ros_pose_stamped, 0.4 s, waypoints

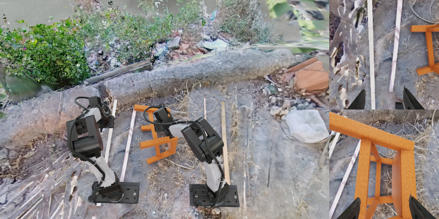R 385 28 325, 55 20 -81, 26 -96 -6, 67. L 364 339 333, 25 3 -97, 3 -100 -2, 51. Camera -126 -22 1330, 51 4 -86, 3 -100 -2
right_pose: {position: {x: 0.3854, y: 0.0283, z: 0.3254}, orientation: {x: -0.944, y: -0.118, z: -0.302, w: 0.069}}
right_gripper: {position: 0.0666}
left_pose: {position: {x: 0.3644, y: 0.3394, z: 0.3334}, orientation: {x: -0.992, y: -0.016, z: -0.125, w: 0.011}}
left_gripper: {position: 0.0507}

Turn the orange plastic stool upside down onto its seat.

right_pose: {position: {x: 0.4031, y: 0.0603, z: 0.3069}, orientation: {x: -0.936, y: -0.117, z: -0.323, w: 0.073}}
right_gripper: {position: 0.0658}
left_pose: {position: {x: 0.3648, y: 0.3581, z: 0.3281}, orientation: {x: -0.993, y: -0.002, z: -0.118, w: -0.003}}
left_gripper: {position: 0.0502}
